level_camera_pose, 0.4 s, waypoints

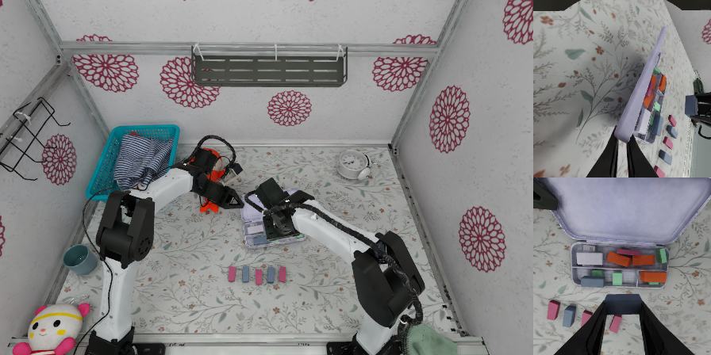R 42 783 429, -5 95 31, 98 -1 21, 42. L -86 812 541, 72 69 1, 54 -55 -64, 11. Camera 875, 0 78 63, 100 0 0
R510696357495595531598499521042 L478703385572569501554445436011

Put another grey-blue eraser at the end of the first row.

R516697344477595519565500576031 L478703385572569501554445436005
